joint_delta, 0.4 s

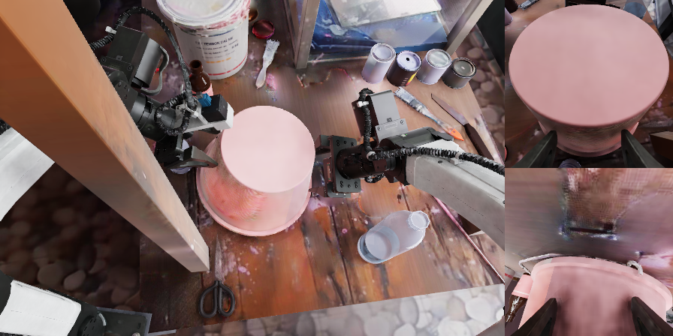R joints 24 107 67 -29 -28 106, 339 -73 58, 11 57 -82, -96 -16 -23, 70. L joints -14 95 77 -55 42 66, 316 118 172, 5 -70 -71, -100 -7 0, 61. Camera 51 18 718, 39 5 -92, 12 -99 0

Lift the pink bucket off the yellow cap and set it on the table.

R494505499547431491500 L458535531530537481499
